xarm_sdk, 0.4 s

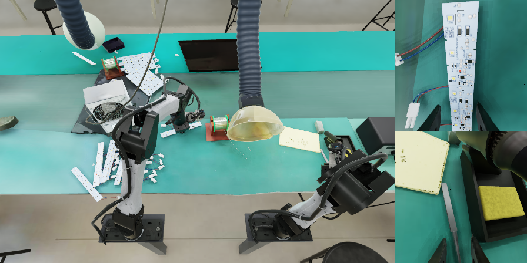R 239 -516 19, 69 -32 -65, -13 -94 32, 26. L 435 109 17, 19 -1 -98, -92 -34 -17, 38. Camera -146 25 842, 56 1 -83, 0 -100 -1
right.set_servo_cartesian([238.9, -515.9, 18.8, 153.9, -43.4, 10.8])
right.set_gripper_position(237)
left.set_servo_cartesian([434.7, 108.8, 17.3, -170.2, -4.3, -70.3])
left.set_gripper_position(356)

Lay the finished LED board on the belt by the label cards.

right.set_servo_cartesian([237.6, -515.0, 12.1, 154.7, -42.9, 10.0])
right.set_gripper_position(234)
left.set_servo_cartesian([443.6, 108.9, 46.3, -169.5, -7.3, -70.4])
left.set_gripper_position(183)
